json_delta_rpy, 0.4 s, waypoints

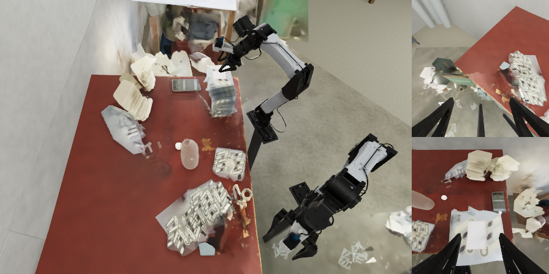R 174 -434 303, 66 -24 -71, -30 -95 4, 66. L 279 333 278, 65 24 -72, 34 -94 -1, 94. Camera 535 353 1079, -18 -49 -85, -94 35 0

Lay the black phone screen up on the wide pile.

{"right": {"position": {"x": 67.1, "y": -78.1, "z": -10.0}, "rotation": {"roll": 8.8, "pitch": 11.7, "yaw": -8.4}}, "left": {"position": {"x": 0.2, "y": 0.9, "z": 0.0}, "rotation": {"roll": 0.3, "pitch": -0.3, "yaw": 0.1}, "grip": 1.00}}
